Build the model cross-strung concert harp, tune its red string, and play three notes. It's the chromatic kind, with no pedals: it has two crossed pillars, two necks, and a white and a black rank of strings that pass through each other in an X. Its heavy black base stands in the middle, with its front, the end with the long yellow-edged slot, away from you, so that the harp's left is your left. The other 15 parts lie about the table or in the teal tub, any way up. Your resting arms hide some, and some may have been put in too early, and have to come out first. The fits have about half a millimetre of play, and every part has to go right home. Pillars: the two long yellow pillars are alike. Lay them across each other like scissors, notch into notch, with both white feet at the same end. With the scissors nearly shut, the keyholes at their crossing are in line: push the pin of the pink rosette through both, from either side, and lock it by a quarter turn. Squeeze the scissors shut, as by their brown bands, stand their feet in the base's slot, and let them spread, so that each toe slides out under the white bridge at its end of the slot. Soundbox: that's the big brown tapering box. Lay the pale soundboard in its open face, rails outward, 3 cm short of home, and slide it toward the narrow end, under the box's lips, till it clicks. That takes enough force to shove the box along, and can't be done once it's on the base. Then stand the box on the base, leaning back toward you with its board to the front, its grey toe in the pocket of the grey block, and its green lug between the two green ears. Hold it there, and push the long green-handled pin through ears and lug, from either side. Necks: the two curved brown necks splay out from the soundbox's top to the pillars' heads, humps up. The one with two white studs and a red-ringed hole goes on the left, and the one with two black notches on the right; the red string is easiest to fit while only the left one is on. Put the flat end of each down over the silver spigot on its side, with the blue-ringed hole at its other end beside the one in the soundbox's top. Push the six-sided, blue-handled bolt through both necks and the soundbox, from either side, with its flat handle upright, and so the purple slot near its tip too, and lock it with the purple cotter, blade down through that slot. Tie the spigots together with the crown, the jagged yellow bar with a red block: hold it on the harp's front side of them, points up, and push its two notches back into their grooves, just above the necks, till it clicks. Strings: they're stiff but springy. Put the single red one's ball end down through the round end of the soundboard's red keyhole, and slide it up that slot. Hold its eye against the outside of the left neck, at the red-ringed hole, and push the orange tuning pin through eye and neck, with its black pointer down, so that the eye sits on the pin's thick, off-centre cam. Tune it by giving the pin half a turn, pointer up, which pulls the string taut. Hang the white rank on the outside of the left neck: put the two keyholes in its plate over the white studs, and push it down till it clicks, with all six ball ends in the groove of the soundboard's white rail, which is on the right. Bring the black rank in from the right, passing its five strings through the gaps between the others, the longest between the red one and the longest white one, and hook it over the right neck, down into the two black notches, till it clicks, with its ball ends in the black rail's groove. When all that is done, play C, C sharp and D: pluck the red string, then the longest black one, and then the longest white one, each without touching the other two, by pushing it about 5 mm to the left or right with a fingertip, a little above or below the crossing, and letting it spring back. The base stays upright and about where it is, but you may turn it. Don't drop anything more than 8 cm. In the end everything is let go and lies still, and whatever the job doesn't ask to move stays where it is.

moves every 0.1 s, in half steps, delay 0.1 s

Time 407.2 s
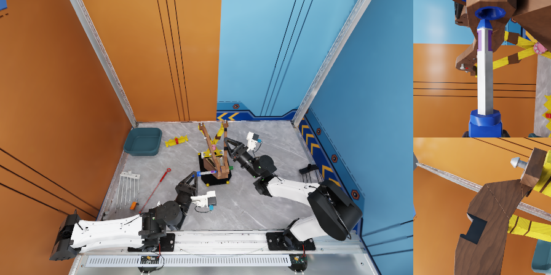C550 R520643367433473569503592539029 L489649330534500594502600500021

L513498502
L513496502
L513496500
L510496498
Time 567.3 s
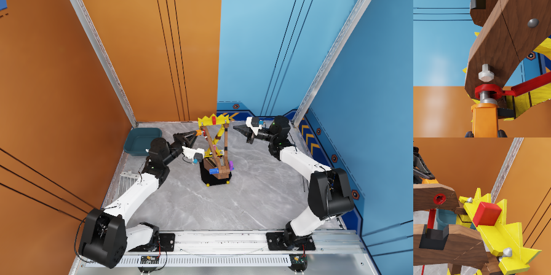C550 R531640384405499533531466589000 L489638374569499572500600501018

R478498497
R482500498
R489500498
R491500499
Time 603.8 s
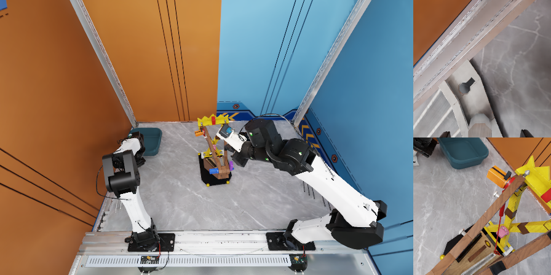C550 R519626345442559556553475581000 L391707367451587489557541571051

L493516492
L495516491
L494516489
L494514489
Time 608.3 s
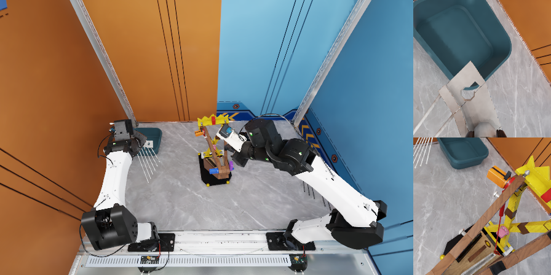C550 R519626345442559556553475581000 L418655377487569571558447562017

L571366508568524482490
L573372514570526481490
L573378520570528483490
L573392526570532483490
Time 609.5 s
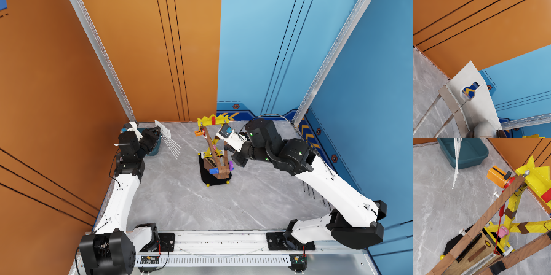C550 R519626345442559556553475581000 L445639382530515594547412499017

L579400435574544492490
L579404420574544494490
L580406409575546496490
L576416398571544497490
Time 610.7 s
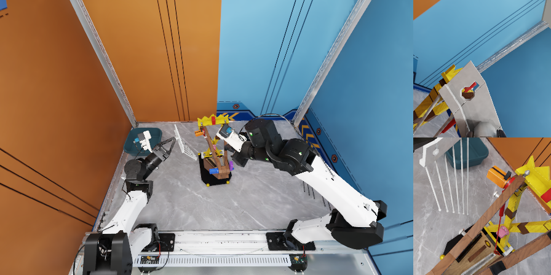C550 R519626345442559556553475581000 L466633363566473570526421445017

L519468448530512502490
L518472449529510502490
L518476449526510501490
L516474451526510501490
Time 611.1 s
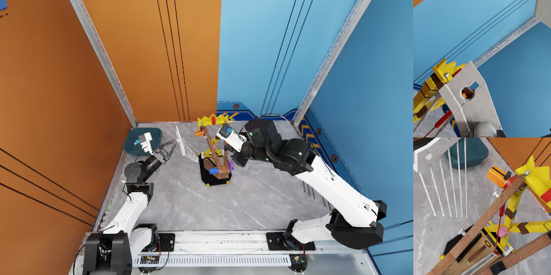C550 R519626345442559556553475581000 L467634360568471567524422442017

L514470457526508501490
L512468462526506501490
L510468464523504500490
L509470467522504501490
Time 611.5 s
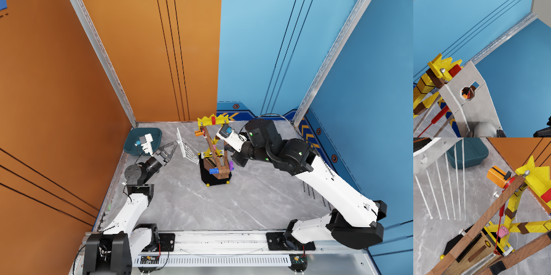C550 R519626345442559556553475581000 L468634359569470565523423440017

L507472468522504501490
L504472471522502501490
L504476477517502500490
L503480484513502500490
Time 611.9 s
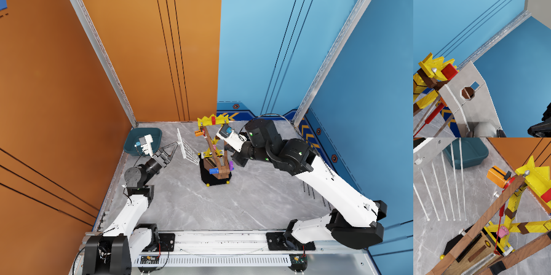C550 R519626345442559556553475581000 L469633357570467563522426437017

L501486491509500501490
L499494498
hold
hold
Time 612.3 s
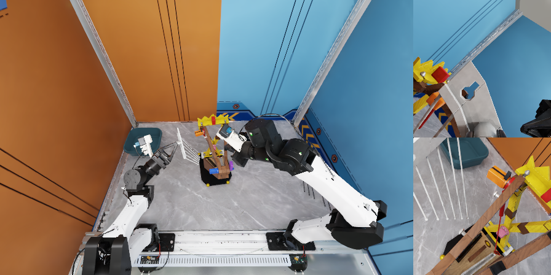C550 R519626345442559556553475581000 L469630354571464561522430432017

hold
hold
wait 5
L512504509499496498490
L524504515501492496490
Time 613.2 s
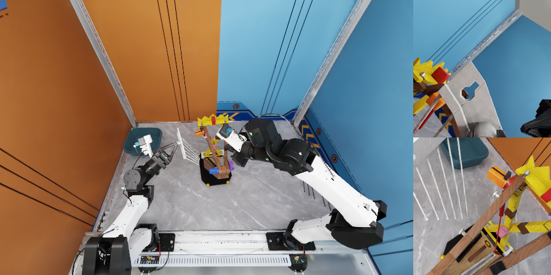C550 R519626345442559556553475581000 L469630354571463561522430432017

L538506516502492493490
L539510520502490493490
L534514522500490494490
L530512519501490496490
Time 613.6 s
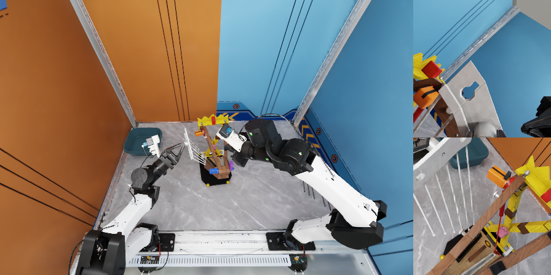C550 R519626345442559556553475581000 L477631355571462559520430431017

L524506515502492495490
L522502513505492496490
L519500512507492495490
L517496511507492495490
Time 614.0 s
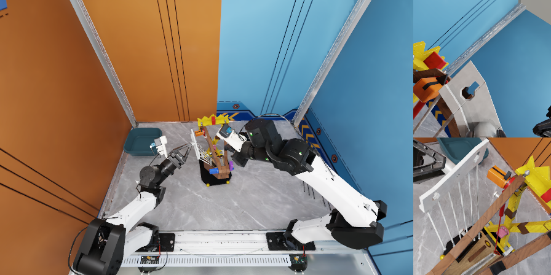C550 R519626345442559556553475581000 L483635357571464561521428433017

L511490507509494495490
L508486504509494495490
L508486504509496495490
L511486502507498495490
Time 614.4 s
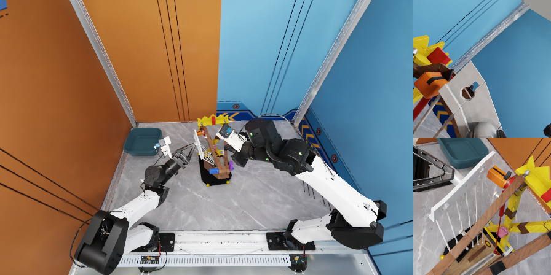C550 R519626345442559556553475581000 L486637358570464562521428434017

L511488502507498495490
L509486501507498495490
L504482501507498495490
L500478500509498495490
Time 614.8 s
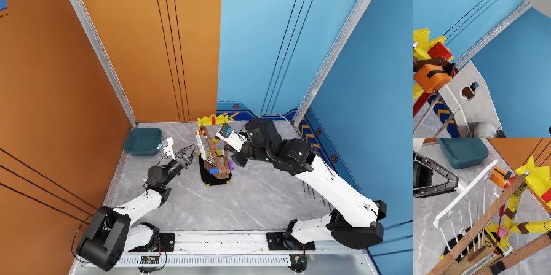C550 R519626345442559556553475581000 L488639359570465562522428435017

L499478498509500495490
L499478498509500495490
L499478498509500495490
L499478498507500495490
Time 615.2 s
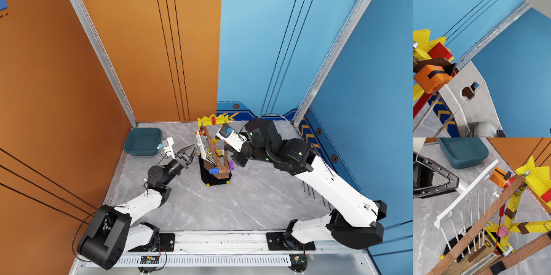C550 R519626345442559556553475581000 L488639359570465562522428434017

L499480498505500496490
L499488498
hold
hold
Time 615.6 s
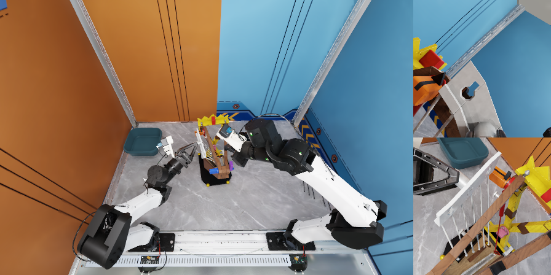C550 R519626345442559556553475581000 L488636359569461561521430432017

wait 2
L505504502500500500490
L512508504501498502490
L517510505
L517514506
L514514508
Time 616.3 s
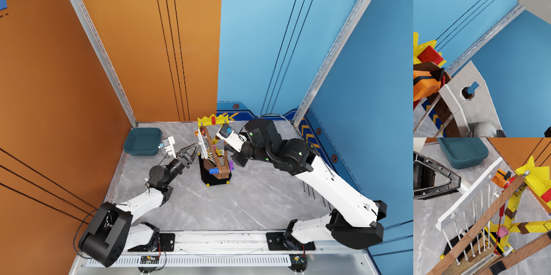C550 R519626345442559556553475581000 L490637359570462561520429432017

L512512509
L506508506
L505508502
L505508502
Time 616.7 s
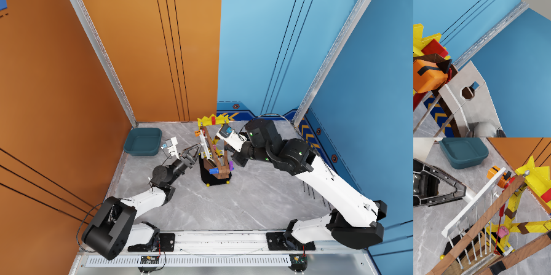C550 R519626345442559556553475581000 L492639360569462561520429433017

L504510501
L503514503
L503518503501500502490
L503520503
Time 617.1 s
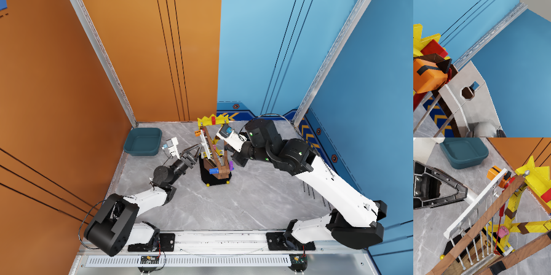C550 R519626345442559556553475581000 L493639360569461561520429432017

L503518501
L501512497
L501512497
L501512497
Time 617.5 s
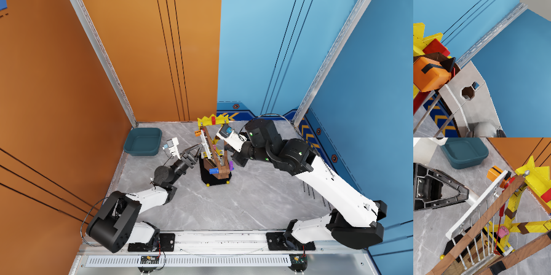C550 R519626345442559556553475581000 L493640361569461561520430432017

L501514497
L501514497
L502514499
L502512499
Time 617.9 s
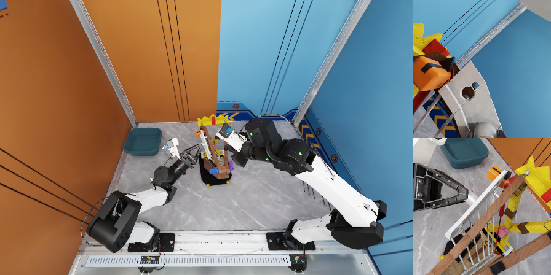C550 R519626345442559556553475581000 L493641361569461561520430432017

L502508499
L501504497
hold
hold
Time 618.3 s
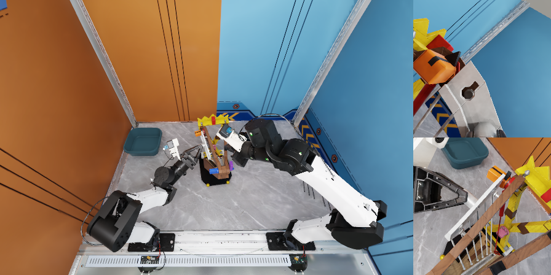C550 R519626345442559556553475581000 L493642361569462561521429432017

hold
hold
L502500499
L504500499
L504500499
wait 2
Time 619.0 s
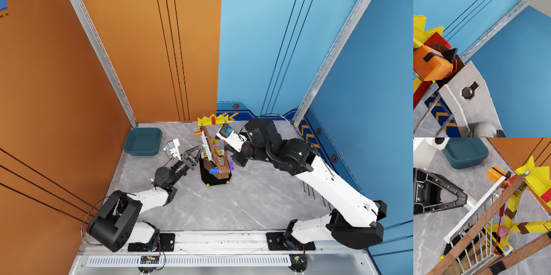C550 R519626345442559556553475581000 L494642360570462561521430432017

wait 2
L501500504
L502500506
L505500507
L508496504
L507494502
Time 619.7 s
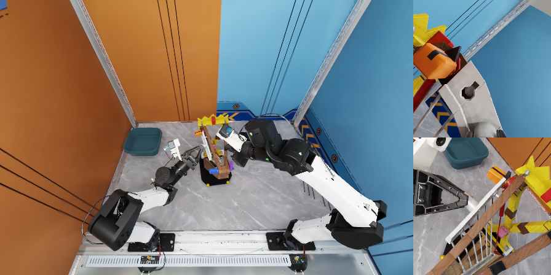C550 R519626345442559556553475581000 L494643360570462561521429432017

L505494502
L505496502
L505496502
L505496502
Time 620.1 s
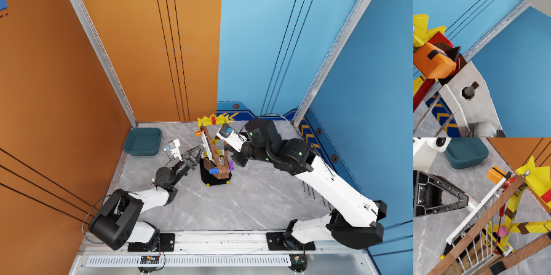C550 R519626345442559556553475581000 L494643360569462561521429432017

L505496502
L505496502
L505496502
L503496503
hold
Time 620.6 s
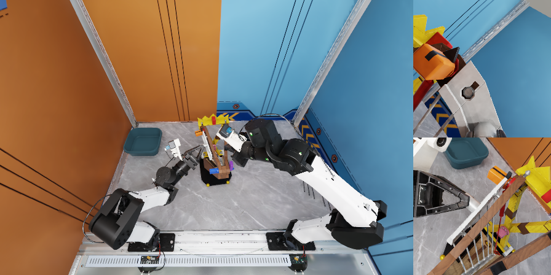C550 R519626345442559556553475581000 L495642361569461561521430432017

hold
hold
hold
L503500503499500503490
L508502504
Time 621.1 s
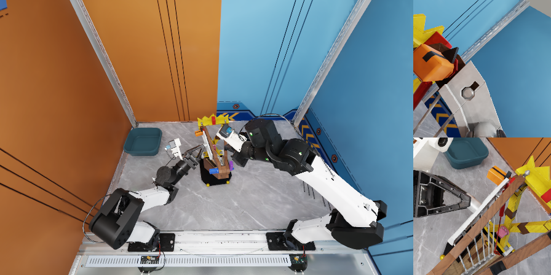C550 R519626345442559556553475581000 L495642361569462561521430432017

L510500505
L511498502
L507500502
L505500502
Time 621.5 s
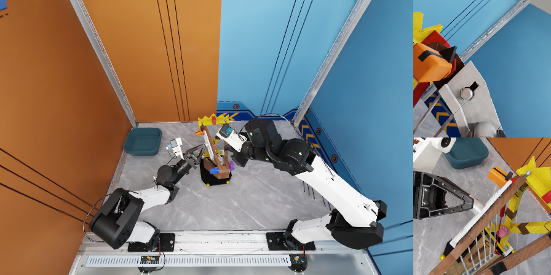C550 R519626345442559556553475581000 L496642361570462561521430432017

hold
hold
hold
hold
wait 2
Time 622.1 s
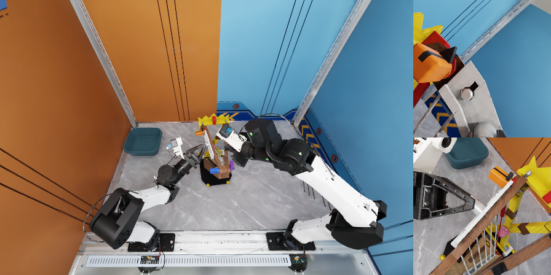C550 R519626345442559556553475581000 L497641361570463561522430432017

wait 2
L503532503492502507490
L505564509483504512490
L506572511480504516490
L506594511471504519490
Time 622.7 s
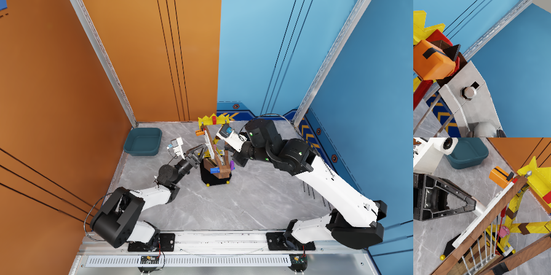C550 R519626345442559556553475581000 L497642362570463561522429433017

L511622513460506525490
L510622511460506525490
L510620511459506528490
L510620511461506523490
L510618511463506520490
L506582506473504514490
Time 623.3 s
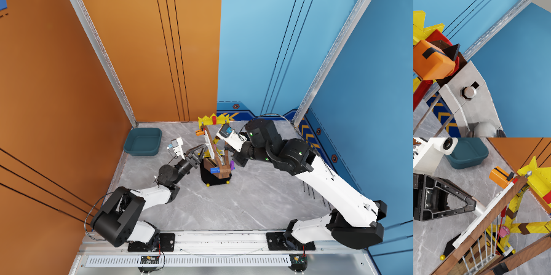C550 R519626345442559556553475581000 L497642362570463561522430432017

L499548504484502510490
L496528501490502508490
L492508496499500503490
L494508496
L496510495
L495510498
L495510498
L495510498
L495510498
L495510498
L496510495
L498510494
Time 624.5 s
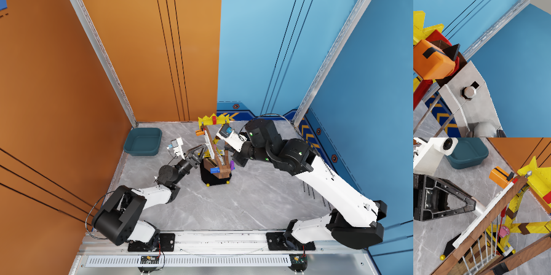C550 R519626345442559556553475581000 L497642362570462561521430432017

L499508496
L502506499
L502504499
hold
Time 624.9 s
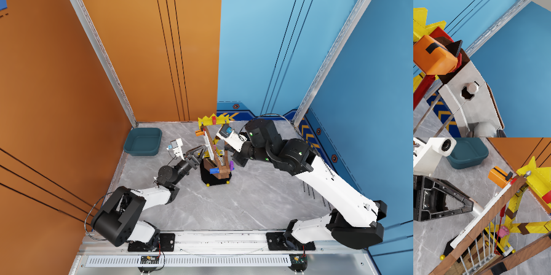C550 R519626345442559556553475581000 L497643361571463561522430432017

hold
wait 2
L500496500
L498496501500500500516
L498496501500500500516
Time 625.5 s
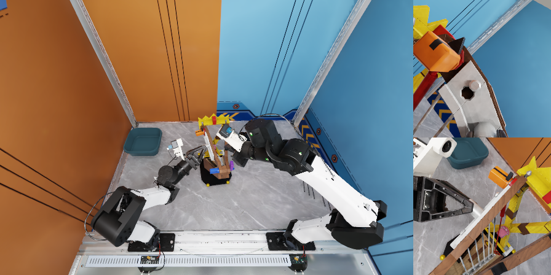C550 R519626345442559556553475581000 L497644361571464561522430432017

L500496500500500500514
L498494501
L498494501
L496494501
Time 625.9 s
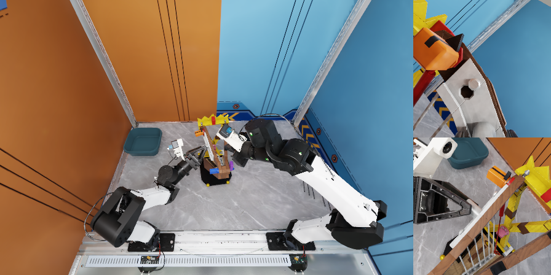C550 R519626345442559556553475581000 L497644361572465560522430432031

L498494501
L498494501
L498496501
L498496501
L498496501
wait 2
R512506510494512500540 L487506488502502499500
R523512523490524502540 L473516474
R539520537484536504537 L464532466495502510500
R551526545480546503512 L465540462492502518500
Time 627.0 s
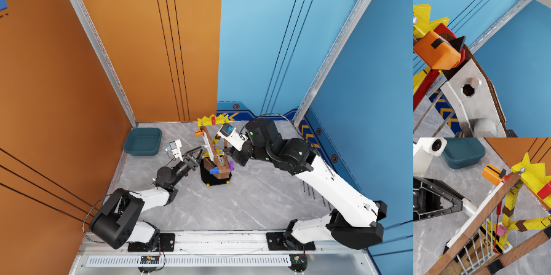C550 R520626346444559558558477578042 L494645360571465561523430433031

R556534550477550502507 L478522470492502526500
R556538550475552503500 L492520479492502531500
R558536549478552504500 L502524489488502538500
R561530546479554506500 L505526496487502541500
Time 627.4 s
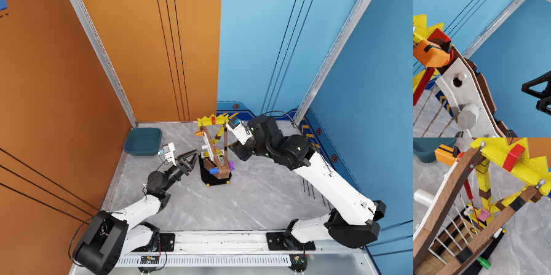C550 R528630353457564564575485565051 L489643354573469561529433431031

R564526543481554505500 L508518497489500545500
R566526540481556505500 L507516495489500546500
R569528539482556504500 L509518495489498551500
R572530535482556504500 L508520493490498555500
